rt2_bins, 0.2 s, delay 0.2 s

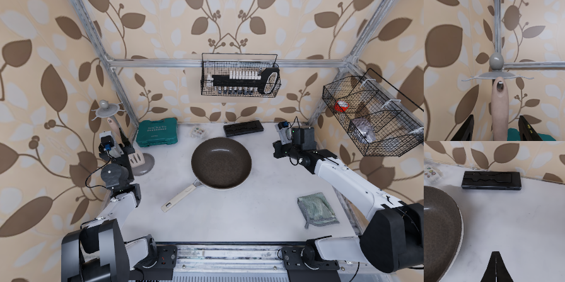R 415 -220 200, 74 20 -64, 27 -96 0, 0. L 352 435 350, 85 37 38, 42 -91 -5, 49. Camera -54 64 800, 63 1 -77, 1 -100 -1

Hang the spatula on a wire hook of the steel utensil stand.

0 128 128 128 128 128 128 255 124 126 128 128 128 128 121
